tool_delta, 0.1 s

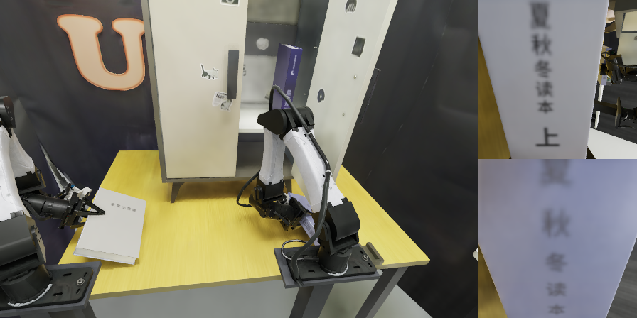R 287 612 632, 88 40 26, 39 -92 11, 35. L -409 587 564, 83 49 27, 49 -87 8, 35. Camera 683, 4 52 85, 100 -7 0

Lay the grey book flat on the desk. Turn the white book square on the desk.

R503507498497502503465 L500500500500500500465
